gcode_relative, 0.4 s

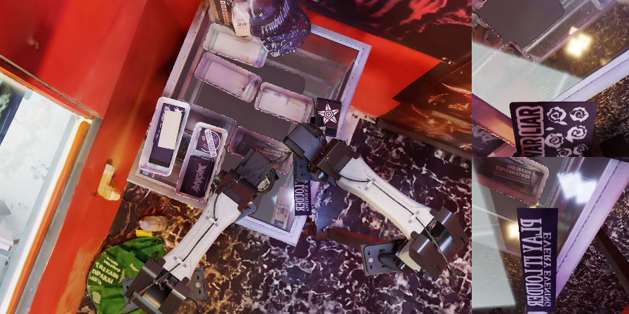R 247 -100 102, 0 1 -100, -11 -99 0, 63. L 198 107 99, -7 6 -100, -92 -38 5, 38. Camera 188 96 1333, 9 -1 -100, -14 -99 0

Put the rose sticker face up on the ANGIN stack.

T1 G91 G1 X-13.5 Y6.0 Z-0.5 A0.1 B-0.1 C1.2 S58.5
T2 G91 G1 X46.1 Y45.8 Z-14.3 A0.2 B0.0 C22.8 S37.0
